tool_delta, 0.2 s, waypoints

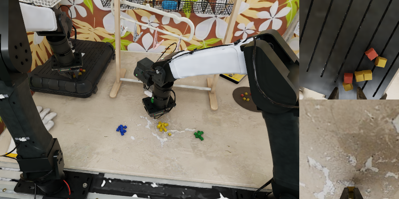R 39 516 428, -7 99 12, 91 1 41, 7. L -289 439 562, -5 97 23, 97 0 26, 24. Camera 539, 2 71 71, 100 -3 0

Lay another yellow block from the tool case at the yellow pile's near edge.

R495503504500499500496 L500500499500500500501
